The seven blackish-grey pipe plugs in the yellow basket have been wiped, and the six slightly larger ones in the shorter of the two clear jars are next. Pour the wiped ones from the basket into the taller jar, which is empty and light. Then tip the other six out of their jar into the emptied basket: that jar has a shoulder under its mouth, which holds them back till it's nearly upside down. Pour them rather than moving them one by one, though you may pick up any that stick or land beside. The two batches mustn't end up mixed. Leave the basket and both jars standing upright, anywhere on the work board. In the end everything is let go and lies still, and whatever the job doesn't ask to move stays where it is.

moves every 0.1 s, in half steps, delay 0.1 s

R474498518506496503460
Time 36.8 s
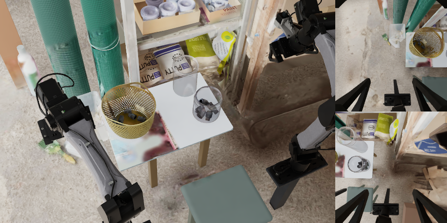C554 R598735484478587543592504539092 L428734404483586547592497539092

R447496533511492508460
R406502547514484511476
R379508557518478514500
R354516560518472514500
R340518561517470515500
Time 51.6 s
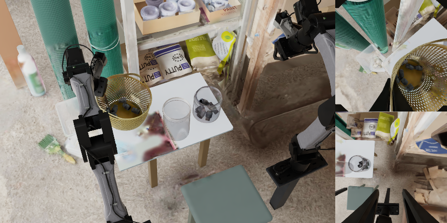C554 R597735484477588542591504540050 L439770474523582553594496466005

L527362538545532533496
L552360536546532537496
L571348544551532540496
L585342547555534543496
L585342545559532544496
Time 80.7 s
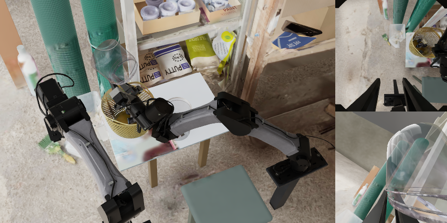C554 R456736457436453561576450542015 L428734404483586548592497539050

R498508500
R498506500
R498506500
R498506500
R502522513478502500490
R503538525455504502490
R514542535432506505490
R529528540418510513490
R549504544412512522490
R562492546409516530490
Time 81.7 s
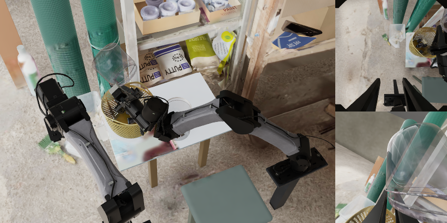C554 R456745462435474571574460553015 L428734404483586548592497539050

R568502547411516532490
R570520550411518530490
R577542555412520526490
R581554554410522524490
R589556547408524525490
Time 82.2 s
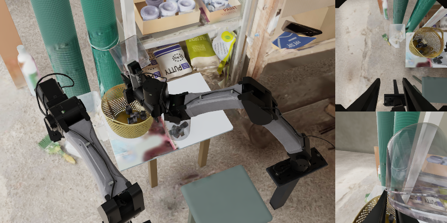C554 R466744471441505581581502559015 L428734404483586548592497539050

R592552542405524527490
R593546534403528529490
R596540530401530528490
R593528526401534530490
R590514519403536531490
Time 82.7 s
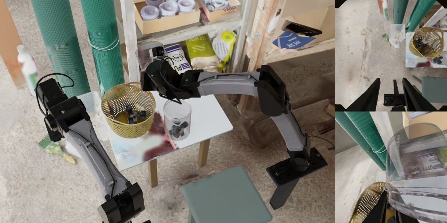C554 R483756481451545575586539533015 L428734404483586548592497539050

R587502514403536531490
R582498509405536529490
R579496505405536529490
R577496502405534527490
R571496499406532525490
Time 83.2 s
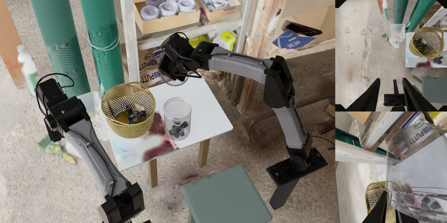C554 R499762489456575549580558484015 L428734404483586548592497539050

R567496498408532525490
R560502497410530522490
R554516494411528518490
R544528492414526514490
R538540491416524513490
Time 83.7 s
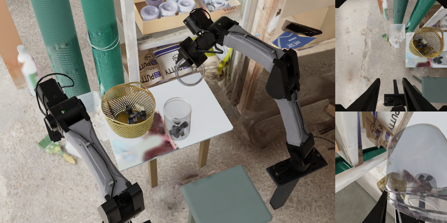C554 R514759495449584518562551440015 L428734404483586548592497539050

R533548488419522509490
R529544489423520510490
R520540490431518509490
R516538489435518508490
R508540489442516507490
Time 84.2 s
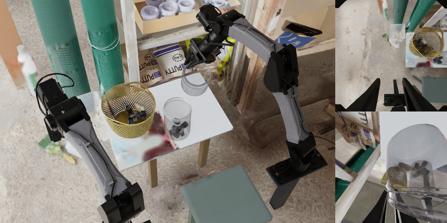C554 R521766497442581491549526417015 L428734404483586548592497539050

R503542493446514508490
R501554496454510506490
R500566498460508505490
R500576498472506499490
R500586498480504496490
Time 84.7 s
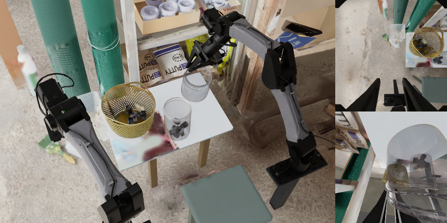C554 R523772497436574478542509410015 L428734404483586548592497539050

R498580498487504495490
R498572498489504496490
R501560496487504495490
R501550494487504495490
R501540494487504495490
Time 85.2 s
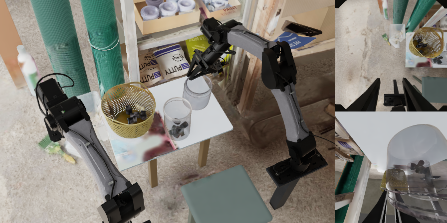C554 R524781496438574475542504409015 L428734404483586548592497539050

R501536494487504495490
R501530496489504496490
R501530496489504496490
R501530494487504495490
R501528494487502495490
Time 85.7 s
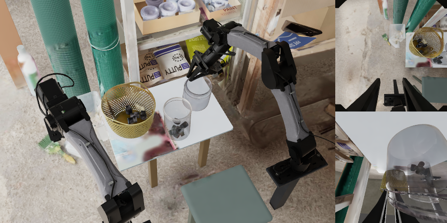C554 R524783496438574475542504409015 L428734404483586548592497539050

R501526494489502496490
R501520496493502497490
R500506498
hold
hold
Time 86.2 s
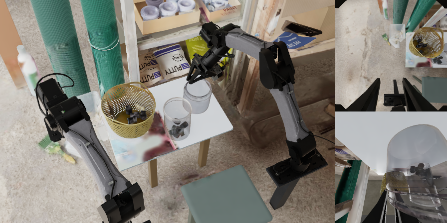C554 R524786496439574472540499408015 L428734404483586548592497539050

hold
R505498495498500500536
R508500491494500497536
R511480486493500495525
R514462482491500492500
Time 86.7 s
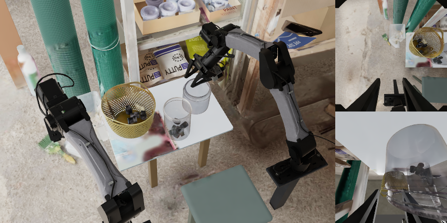C554 R524786495438574471540498408049 L428734404483586548592497539050

R517432485495496493500
R514404490503492494500
R530398502521484498500
R548410505535476496500
R562438506540474495500
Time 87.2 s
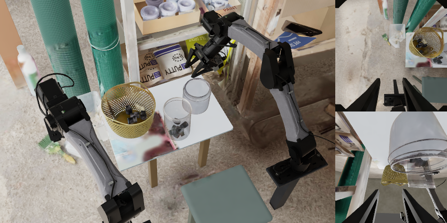C554 R524772496438573473543503410049 L428734404483586548592497539050

R567442511545476496500
R558436507541482498500
R548426503536486501500
R534438494527490499500
R526458491519492495500
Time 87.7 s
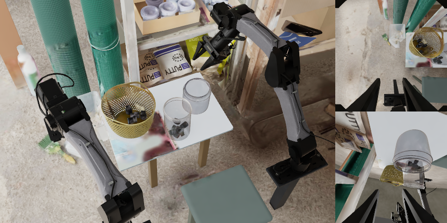C554 R531766500438576480550518415049 L428734404483586548592497539050

R520468490515494495500
R520468490513496494500
R518468491513496494500
R518468491513496494500
R516470491513496496500
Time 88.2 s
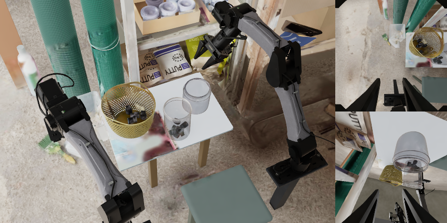C554 R533765500439577481551520417049 L428734404483586548592497539050

R509474494510498500500
R505486497
hold
R498514502
R498516502
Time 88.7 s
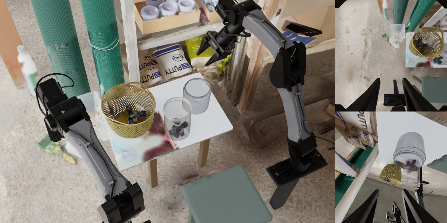C554 R535759499439578486552526419049 L428734404483586548592497539050

R498514502
R498514502
R498510502
R498510502
R497508504
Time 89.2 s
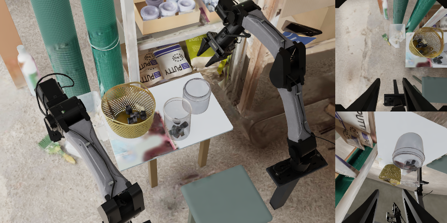C554 R535760499440579485552524418049 L428734404483586548592497539050

R497506504
R495504503
R495504503
R497504504
R497504504
R497504504
R497504504
R497504504
hold
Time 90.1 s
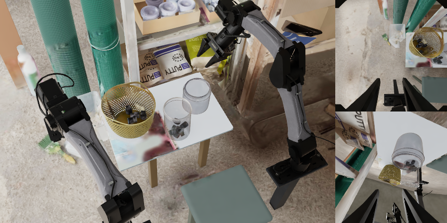C554 R535761499440579484553524418049 L428734404483586548592497539050

hold
R498494500
R498494500
R498494500
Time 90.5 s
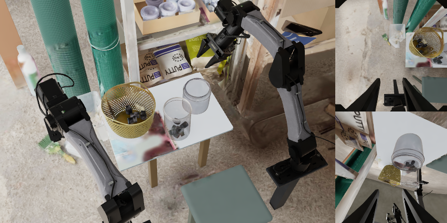C554 R535762499441579484553523418049 L428734404483586548592497539050

done
